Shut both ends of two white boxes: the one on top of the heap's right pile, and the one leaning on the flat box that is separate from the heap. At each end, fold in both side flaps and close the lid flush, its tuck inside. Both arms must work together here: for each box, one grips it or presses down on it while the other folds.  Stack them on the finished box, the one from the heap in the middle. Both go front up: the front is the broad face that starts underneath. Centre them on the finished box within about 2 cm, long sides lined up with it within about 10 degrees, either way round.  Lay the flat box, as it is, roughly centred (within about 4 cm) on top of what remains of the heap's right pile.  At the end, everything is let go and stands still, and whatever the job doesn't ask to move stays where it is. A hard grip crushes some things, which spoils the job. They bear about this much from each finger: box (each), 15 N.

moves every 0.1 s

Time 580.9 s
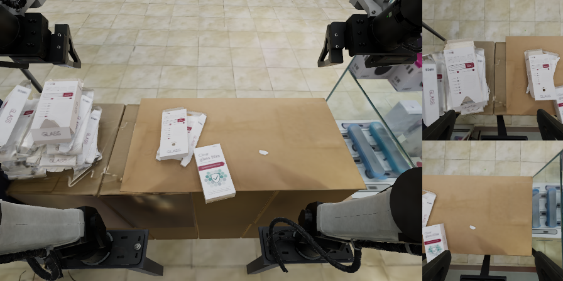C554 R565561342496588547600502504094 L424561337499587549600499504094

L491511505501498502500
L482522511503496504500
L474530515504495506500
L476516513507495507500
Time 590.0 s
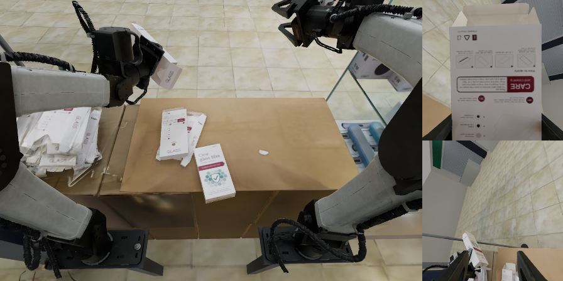C554 R540560391439526575549586510054 L459591387517532593550416520081

R462486501508482524495 L541481499515502472500
R461488496507481523495 L541481497515503472500
R461493489505479522495 L538481494514503472500
R461496484503478521495 L537480491513504471500
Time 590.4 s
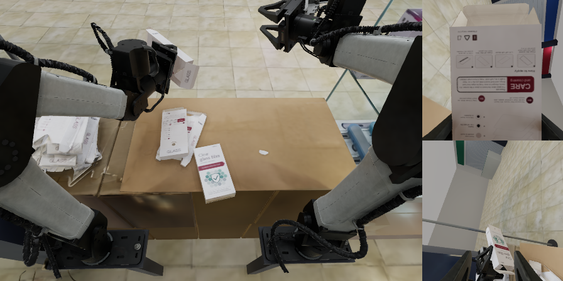C554 R531562391427512567529594516048 L471591386526522594531406514081

R461502478501477518495 L535479488512504472500
R461504474501477516495 L534477486511505472500
R470500478502482512495 L523479489510503478500
R472504477501483510495 L512481494509501485500
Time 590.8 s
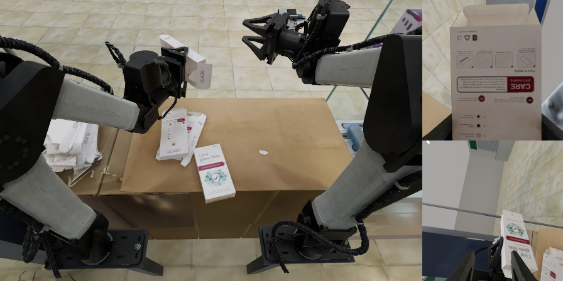C554 R519566384414500550508599515040 L482589382536510593507401508081

R473507476500484508495 L503483497508499491500
R471513475498485507495 L501486498507499494500
R478510481499488505495 L501489498506499496500
R482508485499491504495 L501491498505499497500
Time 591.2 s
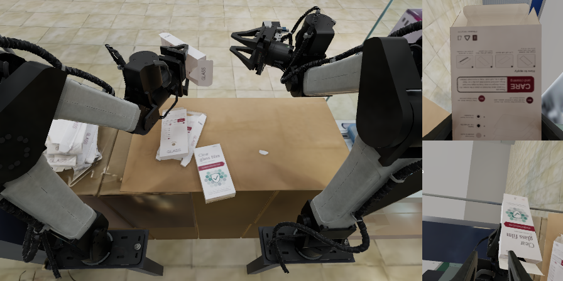C554 R512571379409496540501599511035 L483587381536507593503400506081

R485507488500494503495 L501492498505499498500
R484510488499494502495 L500493499504499499500
R484512490498495501495 L501494499504499499500
R487511492498496501495 L502496499
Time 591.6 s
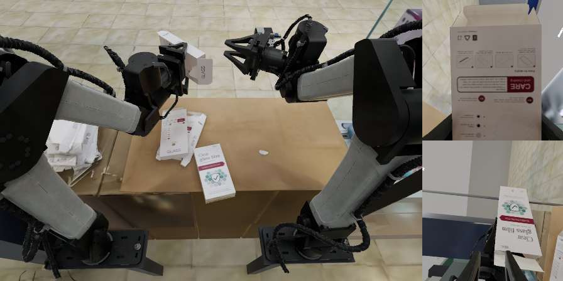C554 R508573375407495536498600508027 L482586381535503594501400503081

R490509494499497501495 L501498500
R492509495499497501495
R492508496499498501495
R492508495500498501495
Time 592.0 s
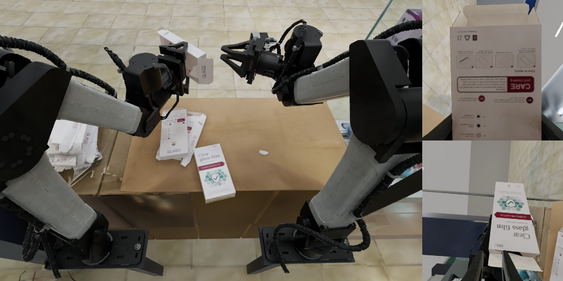C554 R506576374406496534497600506020 L483585381535501594500400501081

R491508495500498501495
R493506497500498500495
R495504499500499500495
R497502500501499500495
